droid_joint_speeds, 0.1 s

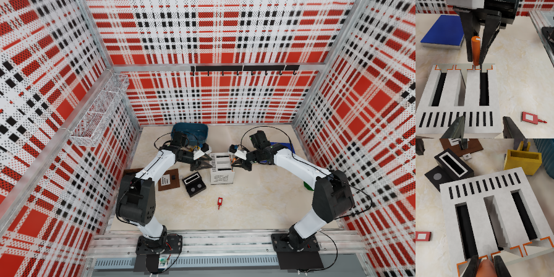R joints 24 94 71 -34 -34 -44, 327 -49 157, 15 70 -70, 98 -19 2, 14. L joints -14 93 68 -37 58 57, 311 74 193, 4 -89 -45, -100 -5 1, 36. Camera -138 87 896, 65 -1 -76, -1 -100 0

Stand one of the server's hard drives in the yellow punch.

[0.31, -0.42, -0.52, 0.50, 0.93, 1.18, 1.00, 0.00, 0.00, 0.00, 0.00, 0.00, 0.00, 0.60]
